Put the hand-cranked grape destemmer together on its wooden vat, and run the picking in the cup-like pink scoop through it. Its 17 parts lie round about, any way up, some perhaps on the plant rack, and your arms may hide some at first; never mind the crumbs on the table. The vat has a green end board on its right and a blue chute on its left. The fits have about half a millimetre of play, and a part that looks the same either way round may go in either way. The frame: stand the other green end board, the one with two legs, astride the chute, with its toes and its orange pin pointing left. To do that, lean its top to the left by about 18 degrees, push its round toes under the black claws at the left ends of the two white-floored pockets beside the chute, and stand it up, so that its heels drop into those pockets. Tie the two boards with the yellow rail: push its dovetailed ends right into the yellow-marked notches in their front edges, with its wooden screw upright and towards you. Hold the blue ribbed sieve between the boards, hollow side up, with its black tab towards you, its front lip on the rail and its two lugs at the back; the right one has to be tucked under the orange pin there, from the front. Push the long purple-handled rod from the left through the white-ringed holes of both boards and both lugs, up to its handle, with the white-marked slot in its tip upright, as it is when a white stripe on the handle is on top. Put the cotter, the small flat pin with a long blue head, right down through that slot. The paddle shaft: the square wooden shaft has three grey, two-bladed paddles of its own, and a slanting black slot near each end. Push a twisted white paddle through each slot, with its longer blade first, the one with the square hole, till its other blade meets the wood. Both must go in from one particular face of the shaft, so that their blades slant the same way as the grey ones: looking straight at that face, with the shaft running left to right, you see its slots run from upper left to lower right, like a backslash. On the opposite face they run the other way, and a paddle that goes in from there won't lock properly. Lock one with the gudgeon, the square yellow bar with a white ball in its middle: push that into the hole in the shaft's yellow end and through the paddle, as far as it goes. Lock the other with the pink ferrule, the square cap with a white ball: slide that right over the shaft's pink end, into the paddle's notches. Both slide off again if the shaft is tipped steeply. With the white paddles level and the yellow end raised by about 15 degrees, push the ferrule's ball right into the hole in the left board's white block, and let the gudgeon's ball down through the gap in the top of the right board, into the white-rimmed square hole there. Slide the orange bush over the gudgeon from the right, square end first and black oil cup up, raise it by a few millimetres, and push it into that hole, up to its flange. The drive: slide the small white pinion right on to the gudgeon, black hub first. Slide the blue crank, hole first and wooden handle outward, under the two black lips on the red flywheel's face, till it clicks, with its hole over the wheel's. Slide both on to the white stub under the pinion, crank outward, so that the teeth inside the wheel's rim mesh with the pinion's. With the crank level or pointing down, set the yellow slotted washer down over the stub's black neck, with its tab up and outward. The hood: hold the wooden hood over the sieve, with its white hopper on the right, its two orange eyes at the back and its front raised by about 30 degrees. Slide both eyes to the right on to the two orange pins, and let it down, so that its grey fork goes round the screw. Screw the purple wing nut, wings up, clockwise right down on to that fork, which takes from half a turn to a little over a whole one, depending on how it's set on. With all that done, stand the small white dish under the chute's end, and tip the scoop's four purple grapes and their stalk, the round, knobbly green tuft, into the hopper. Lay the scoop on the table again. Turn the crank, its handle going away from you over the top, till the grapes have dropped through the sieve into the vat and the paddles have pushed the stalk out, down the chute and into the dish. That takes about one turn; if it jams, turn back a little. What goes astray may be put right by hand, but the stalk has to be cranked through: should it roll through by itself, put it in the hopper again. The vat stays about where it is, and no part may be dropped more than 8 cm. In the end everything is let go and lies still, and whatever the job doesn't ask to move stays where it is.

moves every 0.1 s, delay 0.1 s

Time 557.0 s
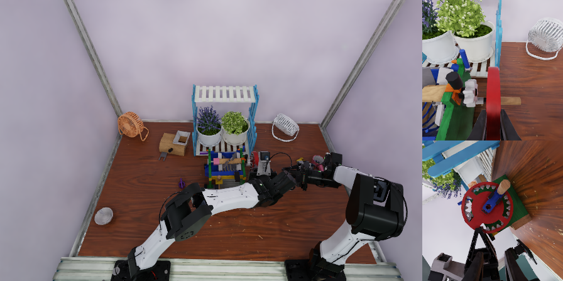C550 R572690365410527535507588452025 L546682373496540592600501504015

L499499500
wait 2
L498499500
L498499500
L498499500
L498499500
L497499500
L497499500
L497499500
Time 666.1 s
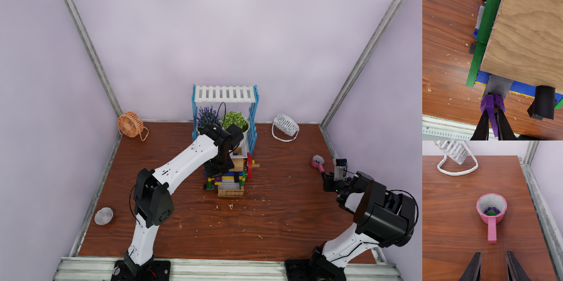C550 R630707376498550587600499503030 L505680357501600505594497535011

L500494498504557502500
L500494497504557502500
L500494497504557501500
L500494498504556501500
L501493498504556501500
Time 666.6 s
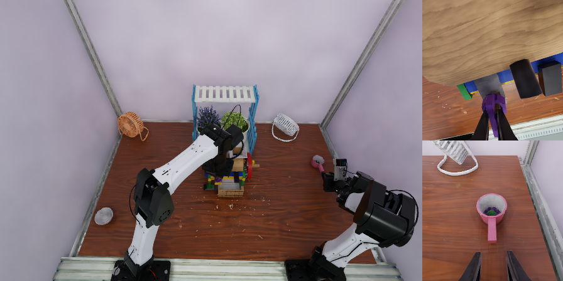C550 R630707376498550587600499503030 L506680357501600506593501463011

L501492499505556501500
L501492498505557501500
L501493499505557501500
L501493499505557501500
L501493498504557501500
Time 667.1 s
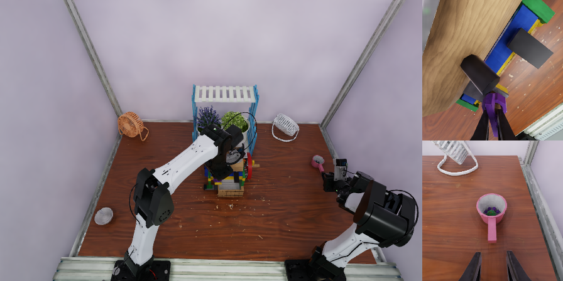C550 R630707376498550587600499503030 L507681356501600506556504417011

L501493498504557501500
L501493498504557501500
L501493498504556501500
L501494498504556501500
L501494498504556501500
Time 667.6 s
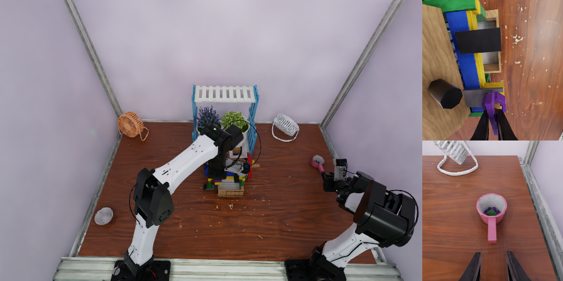C550 R630707376498550587600499503030 L507681355502600507486507401011

L501494498504557501500
L501494498504557501500
L501494498504557501500
L501494498504557501500
L501494498503541499500
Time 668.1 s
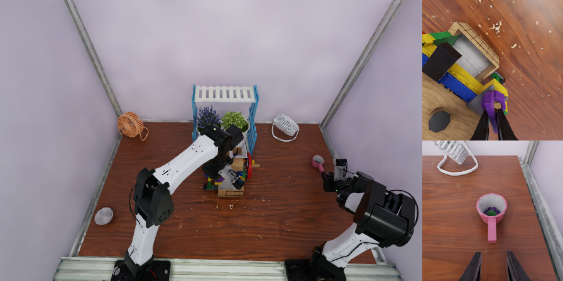C550 R630707376498550587600499503030 L507681354503600507433507427011

L501494497502526498500
L501494497501514497500
L501494497501508497500
L501494497500504497500
L501494497500503497500
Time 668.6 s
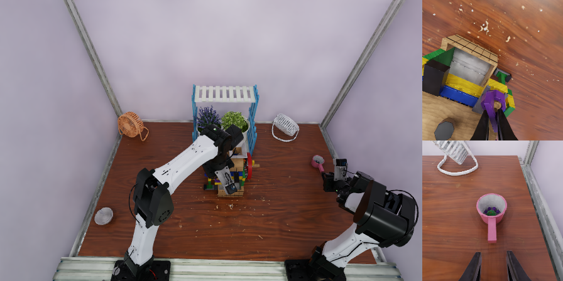C550 R630707376498550587600499503030 L506681354504600507412507454011

L501494497500502497500
L501494497500501497500
L501494497
L502495498
L502498498
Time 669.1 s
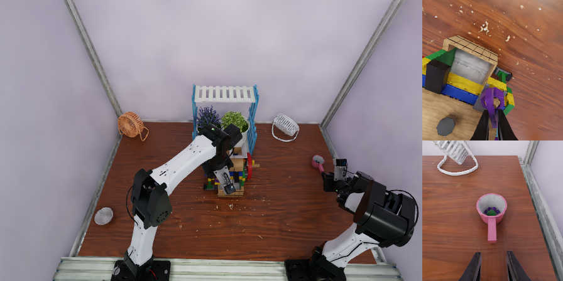C550 R630707376498550587600499503030 L506680354506600508411509456011

hold
hold
hold
hold
L502498499498493501508
L503497498496486501508
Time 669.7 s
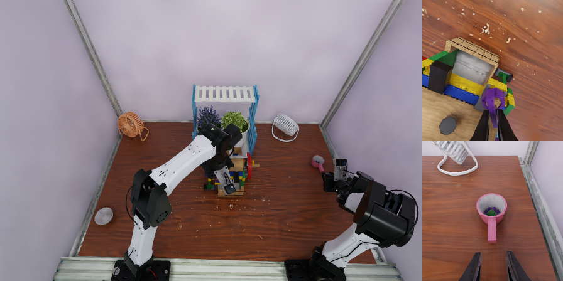C550 R630707376498550587600499503030 L506679354507600507411509455012

L503493498496482501505
L502495498495480502500
L500504497493464502500
L500509497492447500500
L499512497491434499500
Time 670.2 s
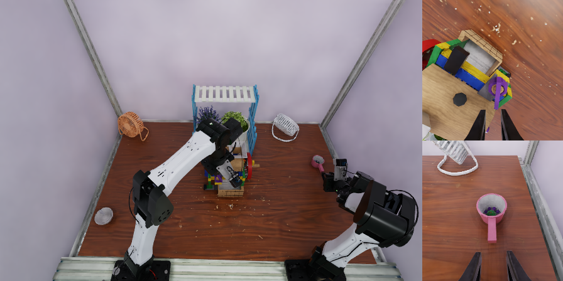C550 R630707376498550587600499503030 L507673354508599509422512439018

L501512499492427498500
L502512500492424498500
L502512500492422498500
L503512501492422497500
L503511501493421497500
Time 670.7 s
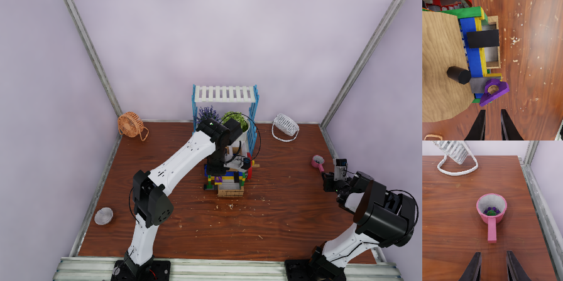C550 R630707376498550587600499503030 L507673355506600508502507400018

L504511502493421497500
L503511502493421498500
L503511503494421498500
L503511503494420498500
L503511504494420498500
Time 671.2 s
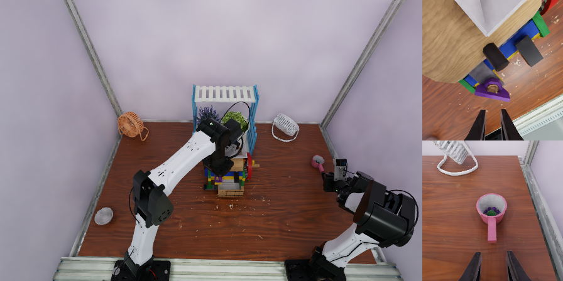C550 R630707376498550587600499503030 L506673356504600506582500443018

L503511504494420498500
L503511505494421498500
L503511505494421499500
L503515505496438500500
L503519506497454501500
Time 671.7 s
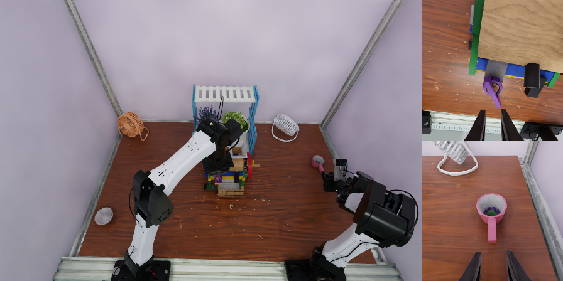C550 R630707376498550587600499503030 L505673355505600503595494531018

L502521505498473502500
L501521505499484503500
L501516505500492503500
L501512505501495502500
L501510504501497503500
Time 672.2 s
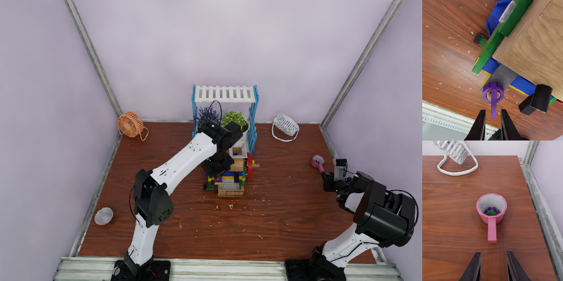C550 R630707376498550587600499503030 L505677355504600502582495557018

L500509503501498503500
L500508503501498503500
L500508503501499503500
L499507503500499503500
L499507502500500503500
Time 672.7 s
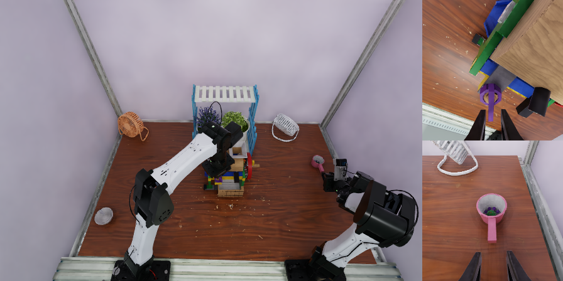C550 R630707376498550587600499503030 L505678356505600503580494559018

L498506502500500503500
L499505502
L499504501
L499503501
hold
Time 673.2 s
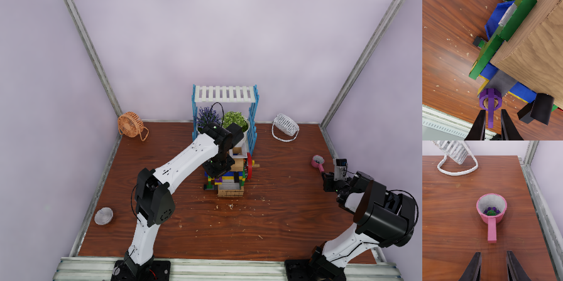C550 R630707376498550587600499503030 L505679357502600503580496559018

hold
hold
L500499500500500500492
L500499500500500500492
L500499500500500500495
hold
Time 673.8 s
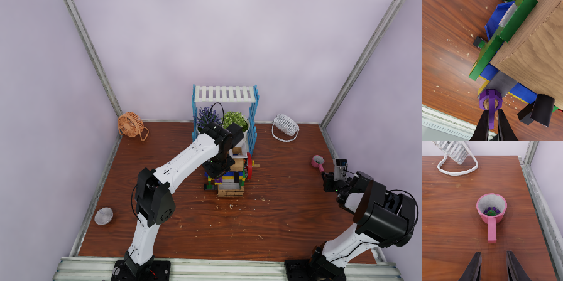C550 R630707376498550587600499503030 L505680357502600503580496559011

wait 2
L500499500501516501500
L500498500502532501500
L500498500503545502500
L500498500503552502500
L500498500503556503500
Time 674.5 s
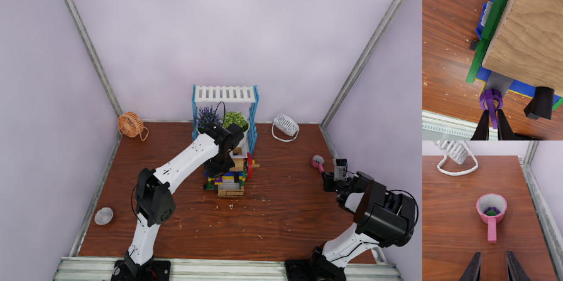C550 R630707376498550587600499503030 L505679357502600503593497536010

L500499500503558503500
L500498500504559502500
L501498501504559502500
L501498501504559502500
L501498501504559502500
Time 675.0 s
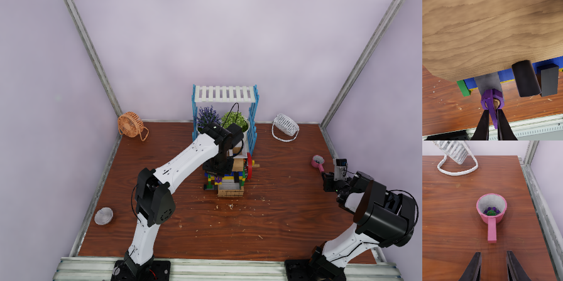C550 R630707376498550587600499503030 L506679357501600504595500470010

L501498500504559502500
L500500500500500500500
L500500500500500500500
L500500500500497500500
hold
